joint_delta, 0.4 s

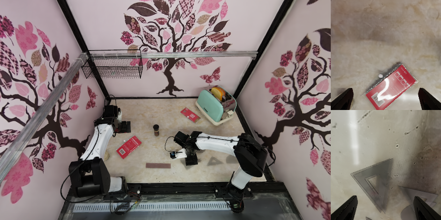R joints 51 98 60 -53 0 -43, 176 -81 47, 0 -1 -100, 99 10 0, 78. L joints 6 79 63 -47 2 1, 327 337 164, 45 3 -89, 8 -100 0, 92. Camera -129 64 881, 64 -1 -76, -2 -100 -1

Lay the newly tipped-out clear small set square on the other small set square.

R406525549481500218501 L500500500500500500501
